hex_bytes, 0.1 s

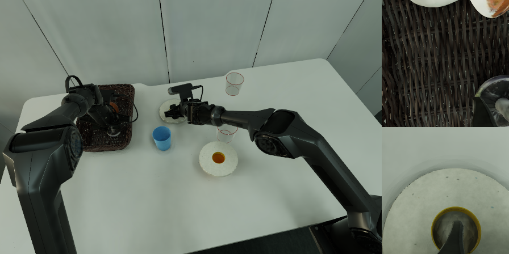R -31 682 559, -22 70 68, 95 0 31, 63. L -284 661 447, -1 98 19, 100 1 0, 40. Camera 711, 0 83 56, 100 0 0

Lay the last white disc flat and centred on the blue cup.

8017FF81B80D7F77FE5C8800800800800800800998
